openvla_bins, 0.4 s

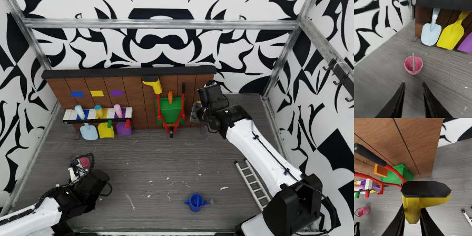R 79 -17 796, -20 -9 98, 95 21 21, 28. L -363 216 828, -42 -27 86, 88 -36 32, 36. Camera 870, 2 -63 -78

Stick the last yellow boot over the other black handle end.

115 93 117 183 128 106 47 128 128 128 128 128 128 94
